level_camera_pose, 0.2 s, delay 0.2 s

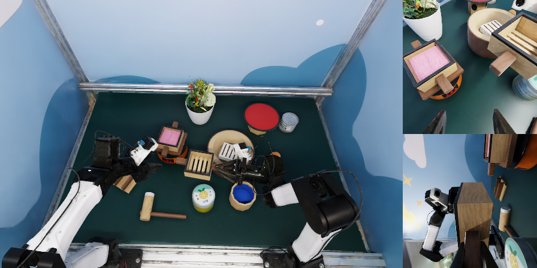R 66 742 359, -98 0 18, 0 100 1, 16. L -160 729 379, 65 58 48, 59 0 -81, 51. Camera 901, 1 83 56, 100 -1 0
R517686340402500518500600501016 L460682345565558548559500419051

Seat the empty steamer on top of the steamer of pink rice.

R516686340402500517500600500000 L464679340581556515519500402052
